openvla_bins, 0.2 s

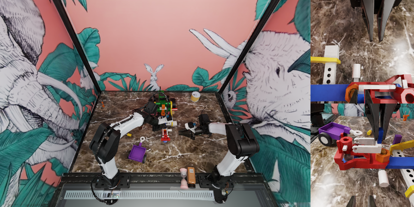R 171 202 863, -97 17 17, -3 -79 61, 14. L 66 159 849, 69 43 58, 2 79 -61, 6. Camera 880, 2 -63 -77

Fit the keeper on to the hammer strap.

128 128 128 128 128 128 39 129 129 127 128 128 128 0
